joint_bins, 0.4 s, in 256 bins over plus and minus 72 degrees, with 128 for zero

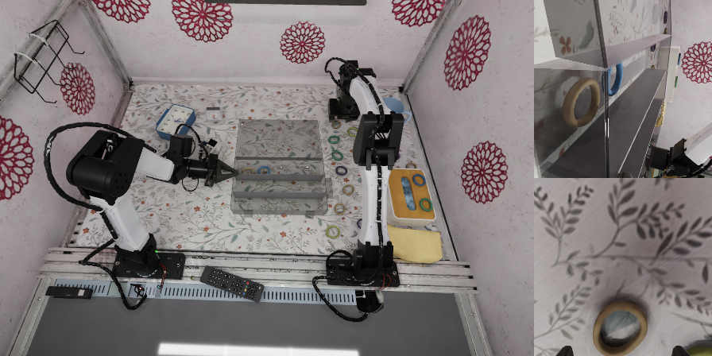R joints 2 147 135 -66 1 2, 546 -283 36, 23 0 -97, 1 -100 1, 54. L joints -13 106 35 24 63 -47, 290 81 54, 10 -94 -32, 3 -32 95, 0. Camera -178 -43 831, 50 2 -86, 3 -100 0

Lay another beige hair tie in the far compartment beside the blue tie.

128 132 126 134 128 128 130 128 128 128 128 128 128 0
